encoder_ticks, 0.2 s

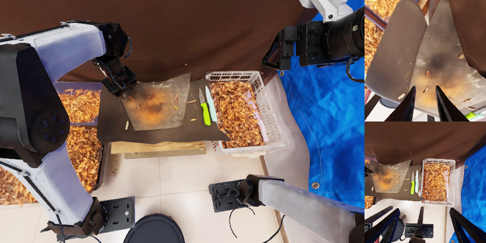R joints -12 76 99 -84 -7 -12, 274 -269 331, 49 2 -87, 3 -100 -1, 95. L joints -12 122 96 -62 0 -50, 407 141 62, 4 -1 -100, 60 -80 3, 40. Camera 60 8 549, 39 -12 -91, -14 -99 7
1911,2915,3171,1092,1971,1912,95,1906,3437,3138,1347,2050,1483,40

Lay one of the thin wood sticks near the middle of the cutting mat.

1911,2915,3171,1092,1971,1912,95,1904,3444,3147,1355,2054,1450,40
